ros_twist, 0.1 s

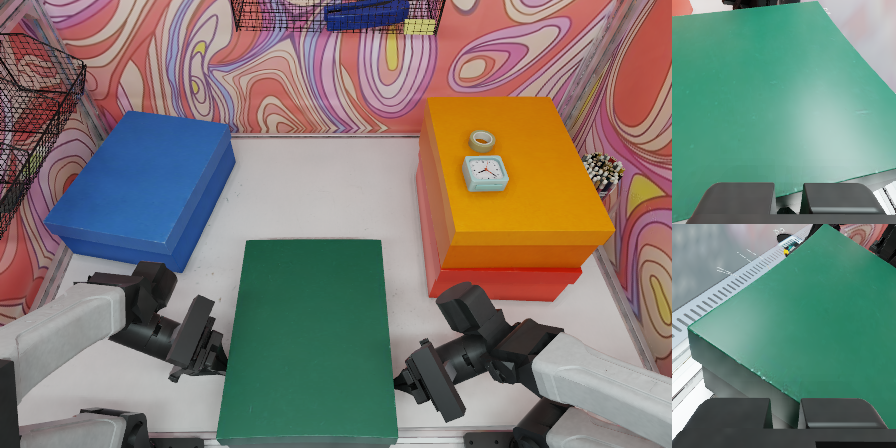R 105 -98 51, -19 81 -56, 84 43 34, 0. L 125 171 56, -18 -81 -55, -97 23 -2, 0. Camera -110 3 768, 60 -1 -80, -2 -100 1

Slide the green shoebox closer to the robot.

right_twist: {linear: {x: -0.030, y: -0.003, z: 0.000}, angular: {x: 0.01, y: 0.04, z: 0.07}}
right_gripper: {position: 0.000}
left_twist: {linear: {x: -0.029, y: -0.003, z: 0.000}, angular: {x: 0.02, y: 0.12, z: -0.08}}
left_gripper: {position: 0.000}
